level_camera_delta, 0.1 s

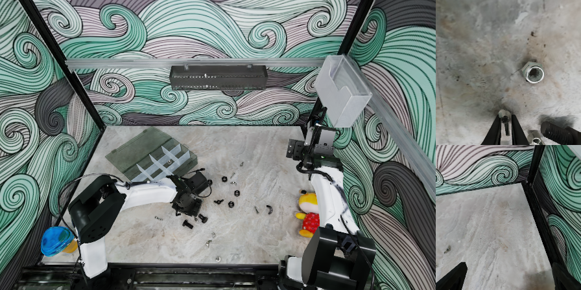R 320 621 506, 16 64 76, 98 0 -21, 92. L -120 850 366, 4 99 15, 94 1 -34, 11. Camera 866, -1 76 64, 100 1 0

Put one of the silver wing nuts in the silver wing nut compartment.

L496448527503504498489
